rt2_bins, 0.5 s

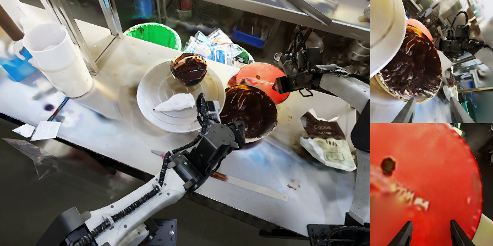R 577 -222 22, 47 15 -87, 30 -96 0, 49. L 282 40 201, 72 -58 -37, -12 -64 76, 43. Camera 3 190 745, 46 0 -89, 2 -100 1

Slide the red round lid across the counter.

0 129 129 130 128 127 128 122 110 91 106 52 145 187 139
